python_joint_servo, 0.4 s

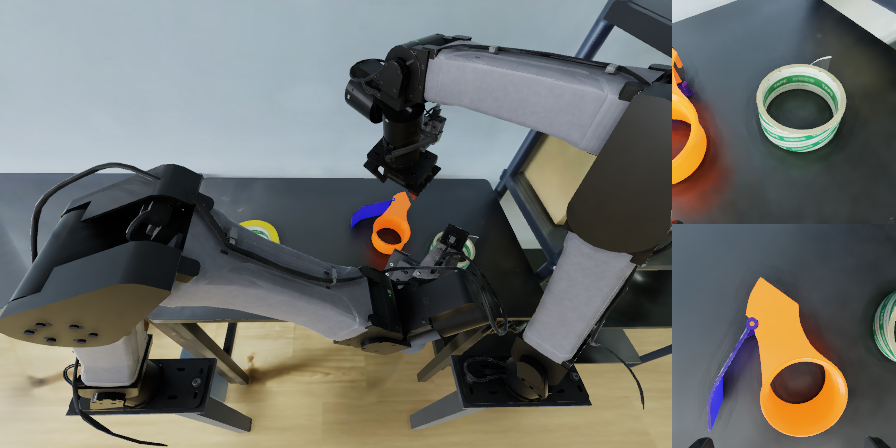R joints 37 106 97 -78 18 79, 313 -130 155, 22 -20 -96, -68 -74 0, 69. L joints -86 114 72 -1 -41 -33, 153 -174 96, 70 -49 -51, -57 -82 0, 92. Camera -99 10 551, 62 -3 -78, -2 -100 2
right.servo_j([0.653, 1.845, 1.698, -1.354, 0.308, 1.387])
right.gripper.move(0.069)
left.servo_j([-1.496, 1.986, 1.249, -0.015, -0.722, -0.571])
left.gripper.move(0.092)

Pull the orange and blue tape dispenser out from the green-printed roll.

right.servo_j([0.656, 1.841, 1.711, -1.378, 0.302, 1.383])
right.gripper.move(0.070)
left.servo_j([-1.510, 2.021, 1.285, 0.018, -0.763, -0.547])
